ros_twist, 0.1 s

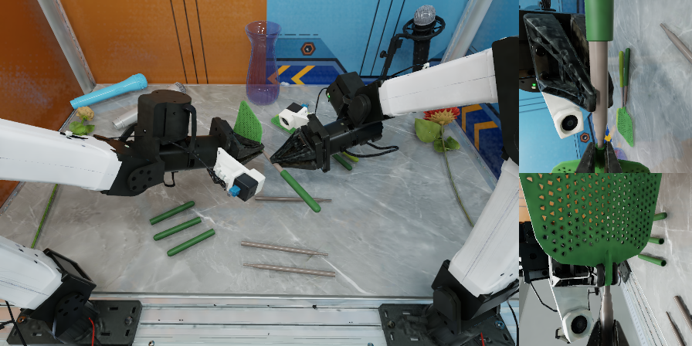R 238 -31 154, -30 93 -22, 12 -19 -97, 9. L 268 10 155, 44 -84 -32, -17 27 -95, 7. Camera -157 -1 541, 68 1 -73, 1 -100 0

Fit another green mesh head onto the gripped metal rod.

right_twist: {linear: {x: 0.000, y: 0.000, z: 0.000}, angular: {x: 0.00, y: 0.00, z: 0.00}}
right_gripper: {position: 0.000}
left_twist: {linear: {x: 0.000, y: 0.000, z: 0.000}, angular: {x: 0.00, y: 0.00, z: 0.00}}
left_gripper: {position: 0.002}
